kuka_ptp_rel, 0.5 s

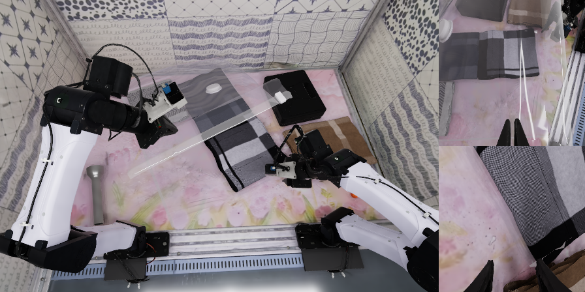R joints 26 58 36 -45 -8 -62, 191 -185 83, 27 30 -91, 96 -6 27, 43. L joints -18 74 98 -84 28 41, 225 148 332, 24 -60 -76, -92 -39 1, 3. Camera -106 44 842, 48 -2 -88, -5 -100 -1

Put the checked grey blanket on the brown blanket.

R: PTP_REL {A1 4.36, A2 10.96, A3 -2.03, A4 12.28, A5 -0.54, A6 -9.17}
R: GRIP(43.6)
L: GRIP(0.0)
